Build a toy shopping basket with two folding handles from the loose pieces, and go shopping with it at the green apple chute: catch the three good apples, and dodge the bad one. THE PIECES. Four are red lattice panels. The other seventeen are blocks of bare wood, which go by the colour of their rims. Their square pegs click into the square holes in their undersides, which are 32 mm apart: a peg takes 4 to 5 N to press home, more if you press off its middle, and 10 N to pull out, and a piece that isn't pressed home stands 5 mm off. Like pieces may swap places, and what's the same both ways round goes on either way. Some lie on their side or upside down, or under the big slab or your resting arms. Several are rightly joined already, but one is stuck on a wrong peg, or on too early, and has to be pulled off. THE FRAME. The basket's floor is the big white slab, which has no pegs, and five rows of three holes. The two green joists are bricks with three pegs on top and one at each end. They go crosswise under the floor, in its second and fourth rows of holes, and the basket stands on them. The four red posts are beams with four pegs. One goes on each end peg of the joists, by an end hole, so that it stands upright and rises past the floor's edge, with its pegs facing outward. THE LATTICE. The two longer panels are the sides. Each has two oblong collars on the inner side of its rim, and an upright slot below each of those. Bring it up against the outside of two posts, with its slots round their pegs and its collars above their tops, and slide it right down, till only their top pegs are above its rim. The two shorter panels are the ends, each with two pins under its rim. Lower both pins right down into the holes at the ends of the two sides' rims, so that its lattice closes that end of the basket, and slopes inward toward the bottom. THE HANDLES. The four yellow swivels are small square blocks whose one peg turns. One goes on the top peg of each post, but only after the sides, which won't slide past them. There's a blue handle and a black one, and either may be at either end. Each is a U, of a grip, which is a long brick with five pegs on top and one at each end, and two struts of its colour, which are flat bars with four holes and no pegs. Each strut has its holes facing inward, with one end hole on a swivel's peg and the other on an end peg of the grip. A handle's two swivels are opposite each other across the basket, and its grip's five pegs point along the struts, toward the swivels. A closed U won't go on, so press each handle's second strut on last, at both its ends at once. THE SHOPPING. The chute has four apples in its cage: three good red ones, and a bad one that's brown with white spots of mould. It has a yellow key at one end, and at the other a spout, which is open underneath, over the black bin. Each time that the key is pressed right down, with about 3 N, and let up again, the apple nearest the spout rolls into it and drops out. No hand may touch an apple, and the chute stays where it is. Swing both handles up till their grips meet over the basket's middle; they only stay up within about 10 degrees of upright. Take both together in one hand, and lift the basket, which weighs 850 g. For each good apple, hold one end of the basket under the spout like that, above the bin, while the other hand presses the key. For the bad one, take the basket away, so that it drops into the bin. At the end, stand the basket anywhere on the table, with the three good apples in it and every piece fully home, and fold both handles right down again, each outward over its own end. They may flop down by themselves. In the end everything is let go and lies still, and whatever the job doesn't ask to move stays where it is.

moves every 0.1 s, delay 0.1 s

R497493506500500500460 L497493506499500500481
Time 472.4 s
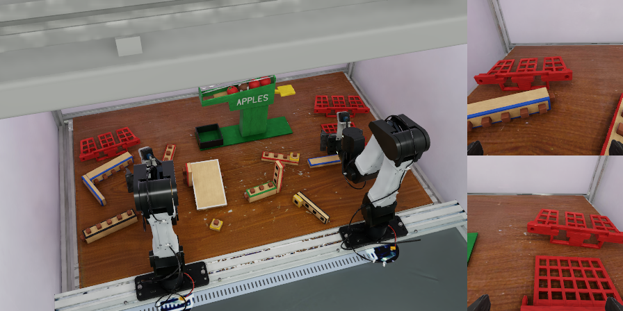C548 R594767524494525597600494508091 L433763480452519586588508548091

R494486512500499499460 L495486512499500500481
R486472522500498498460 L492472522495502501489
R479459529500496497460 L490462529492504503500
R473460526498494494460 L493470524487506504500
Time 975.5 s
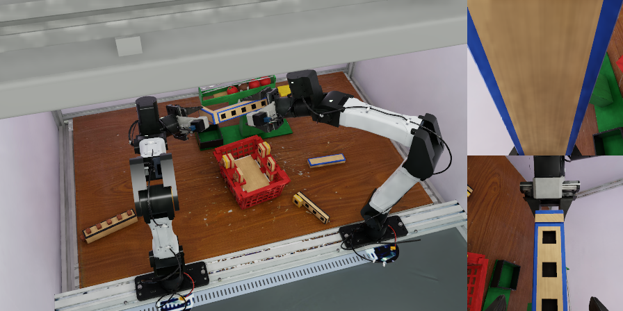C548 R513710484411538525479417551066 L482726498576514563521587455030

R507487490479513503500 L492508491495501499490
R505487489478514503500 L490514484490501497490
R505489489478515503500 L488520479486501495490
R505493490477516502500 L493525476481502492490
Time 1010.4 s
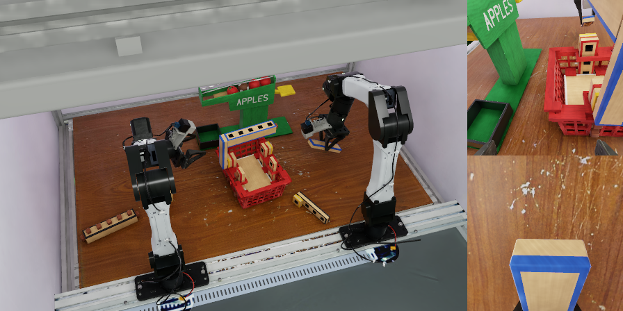C548 R581771509479597485469508595031 L477751492583530548547509412071

R467482494493498522490 L460510510486491509500
R466481493493498522490 L460509509484491509500
R466481493493498522490 L460508507483491509500
R465480493492498522490 L462504505481491509500
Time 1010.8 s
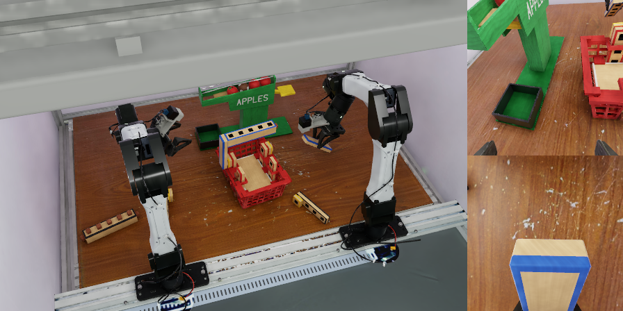C548 R573767508463591480466506594031 L466747500576538553553512416071

R464479493492498522490 L464502502479490509500
R465478493492499522490 L467500501479490509500
R464477491492499522490 L475495498478490509500
R463476490492498523490 L482491497476489509500
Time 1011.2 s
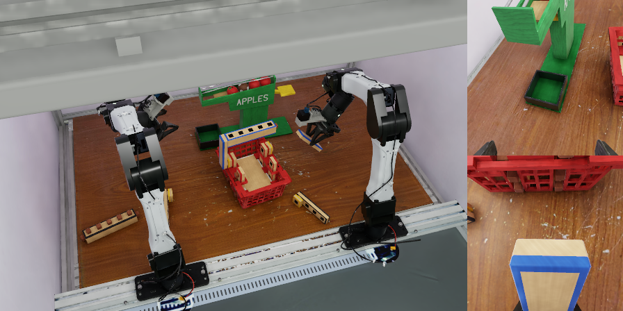C548 R566763508449582476464505593031 L456738507567548556558513420071

R463476491492498522490 L487490496476489508500
R464476492491498522490 L498490494477488507500
R465476492491499522490 L512493492477489505500
R467476491491499522490 L518496492478489504500
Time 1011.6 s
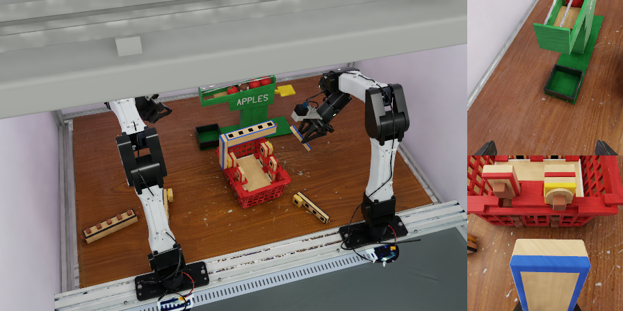C548 R558758506436571471462503592031 L453726511556559558563514424071

R468476491491499523490 L523497493481490503500
R469477492490499523490 L524500493483490503500
R470479492490500522490 L525502493484491502500
R473481493490500521490 L528501492487493502500
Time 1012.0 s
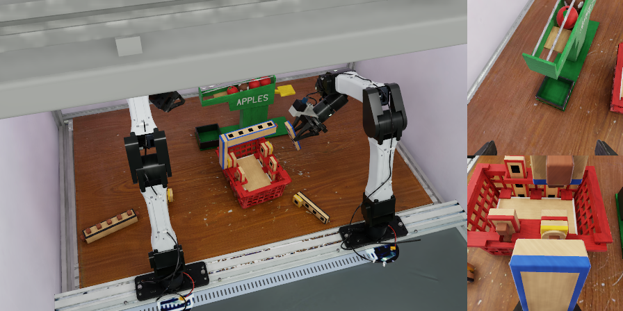C548 R551754504425558467460502592031 L463718511552565555566510425071

R476483493491500521490 L529500492489494502500
R479486494491501520490 L529504491490494502500
R482491494491501517490 L531503489492496502500
R484493495492501515490 L532501488494497502500
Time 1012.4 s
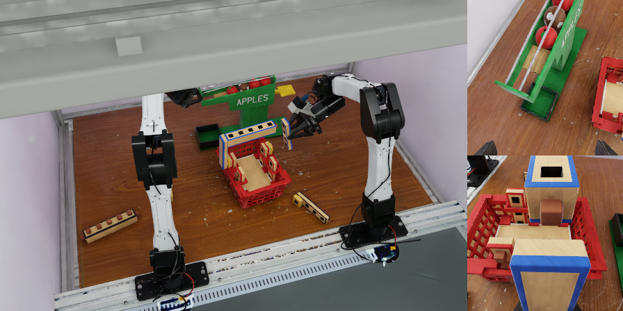C548 R546751503418544464460501592031 L477716511552568551565506425071

R486494497493501514490 L531498487496498502500
R488496497493501513490 L531502485497500502500
R490496498494501512490 L531507485496501502500
R491497497494501511490 L531511485496502502500
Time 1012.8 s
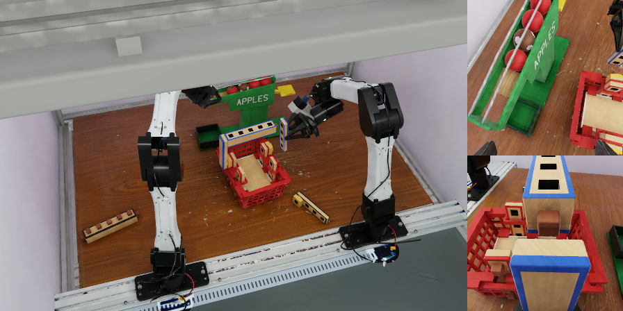C548 R544751502414535463461501592031 L491714508555568548562505421071

R492496498495500509490 L530514485497503502500
R493496498496500507490 L529516483497504503500
R494495498496500506490 L528516482498505503500
R494494498496500505490 L527517481499506503500
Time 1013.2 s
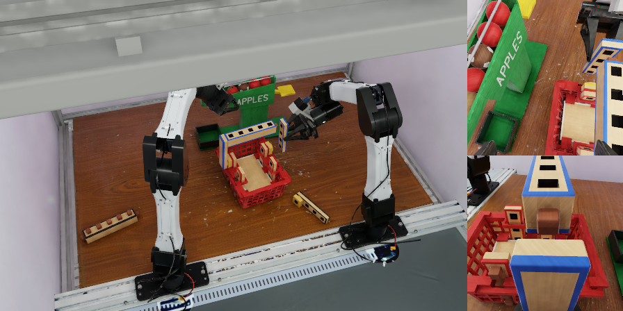C548 R544752502412531463461500592031 L504718503560569541554502416071

R494494498496500505490 L524518480499506503500
R494494498496500505490 L519518482499505503500
R494494498496500505490 L509512488499503503500
R494494498496500505490 L505511490499502503500
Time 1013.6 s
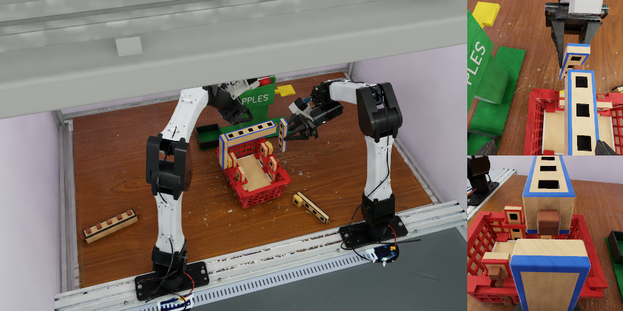C548 R544751502412531463461500592031 L515722497564569534546501411071

R494494498495500505490 L504511489499502503500
R494494498495500504490 L505514487499503503500
R494495498495500504490 L505513486499503503500
R494494498495501504490 L501509490499502503500
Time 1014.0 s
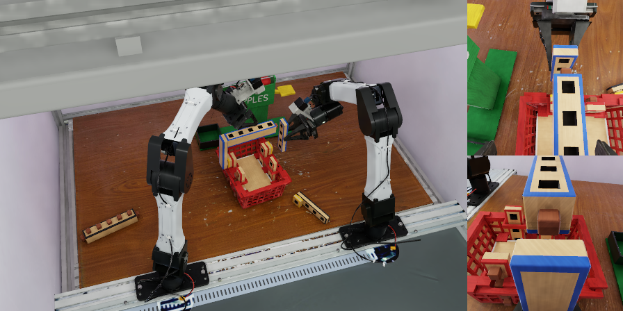C548 R544752502412531463461499592031 L518725495565569531542501409071

R494494498495501504490 L500507491
R494494498495500504490 L499507491499501502500
R495494497495500504490 L500509489499502502500
R495494497495500504490 L500510489499502502500
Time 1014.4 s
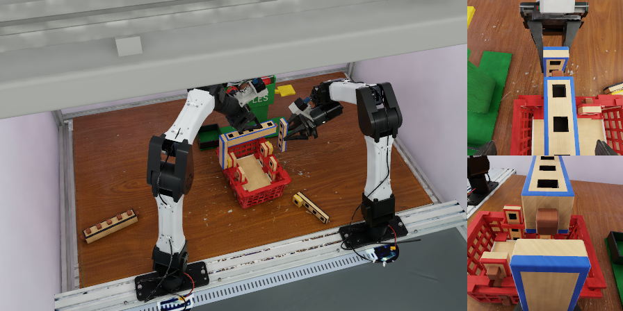C548 R544752502412531463461499592031 L520726494566569530540502409071

R494494497495500504490 L500509489499502502500
R494494497495500504490 L499506491499502502500
R495494497495500504490 L497504492
R495494497495500504490 L496504493
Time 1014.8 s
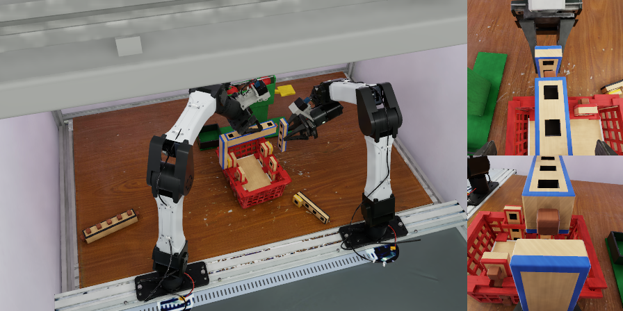C548 R544752502412531463461499592031 L522727492566569529538501408071

R495494497495500504490 L495504493
R494494497495501504490 L495504493
R494494498495501504490 L495504493
R495495498495500503490 L495504493
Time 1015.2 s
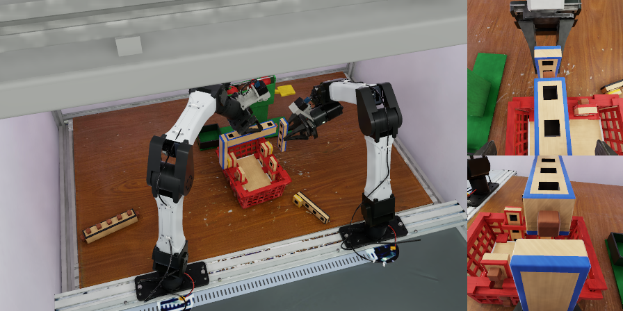C548 R543751502412530463461499592031 L522727492566569528538502407071

R496495498496500503490 L495504494
R496496498496500503490 L495504494
R496495499497500503490 L496504496498499502500
R496495499497500503490 L496506496498499502500
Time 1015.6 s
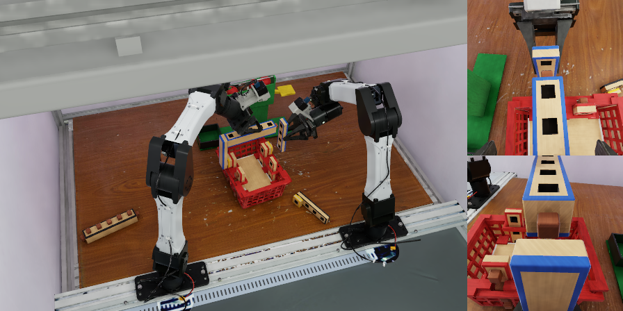C548 R543751502412529463461500592031 L522727492566569529537502407071

R496496499497500503490 L496505496498499502500
R496496499497500503490 L496505496498499502500
R496496499497500503490 L496504497498499502500
R496496499497500503490 L496504497498499502500
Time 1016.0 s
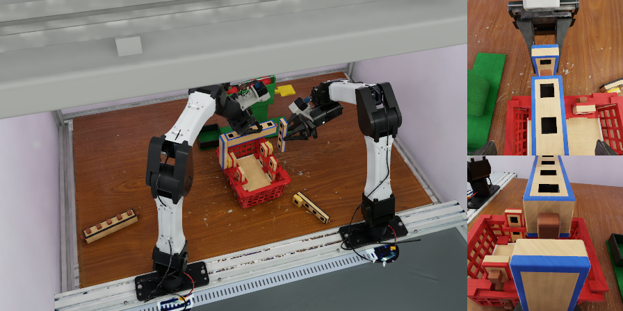C548 R543751502412529463461500592031 L522727491566569528537502407071

R496496499497500503490 L496504497498499502500
R496496499497501502490 L496504497498499502500
R496496499497501502490 L496504497498499502500
R496496499497500502490 L497504497
R496495498497500502490 L497504498
R497495498497500502490 L497503499
R496495498497500502490 L497503500
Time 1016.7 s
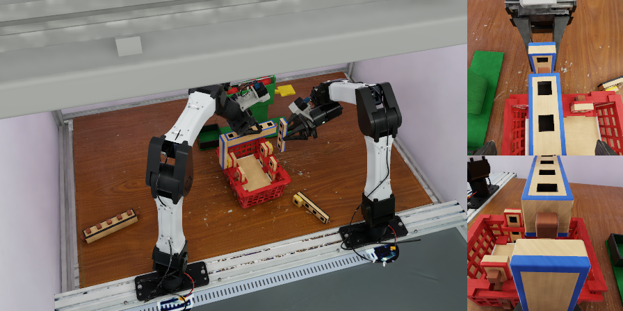C548 R543751502412529463461500592031 L521728491566570527537501407071

R497495498497500502490 L497503500
R496495498497500502490 L497503500
R496495498497500502490 L497503500
R496495498497500503490 L501505501501498502500
R497495498497500502490 L504507501501497502500
R497495498497500502490 L509510504502497501500
R497495499497500503490 L512511509503496501500
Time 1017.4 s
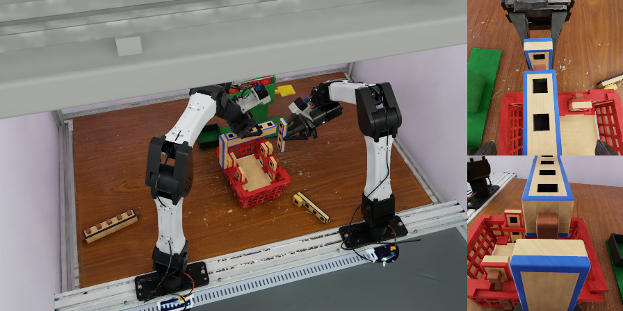C548 R543751502412529463461500592031 L522729490565571527537501407071

R496496499497500503490 L513513512503496500500
R496496499497500503490 L512512514503496500500
R496496499497500502490 L508511514502497500500
R496495499497501502490 L507511514501497500500
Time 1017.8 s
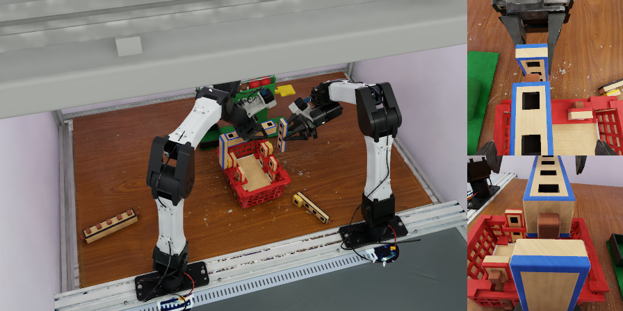C548 R543751502412529462461500592031 L526732490565570529538503407071

R496495499497501503490 L507514513500497501500
R496496499498500503490 L508518513499497501500
R497495499497500503490 L508520512499497502500
R497495498497500502490 L507522512498497502500
